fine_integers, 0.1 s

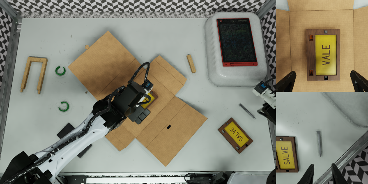R 278 -480 91, 17 11 -98, 63 -77 3, 30. L 309 4 78, 31 -31 -90, -71 -71 0, 91. Camera 155 7 851, 25 -1 -97, -1 -100 1
27829,-48049,9053,-29032,-10425,-3057,3003,30891,429,7755,26786,-11122,6290,9117

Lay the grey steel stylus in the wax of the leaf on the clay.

27693,-47386,7613,-28269,-10963,-3494,2908,30880,438,8104,26740,-11096,6402,9160
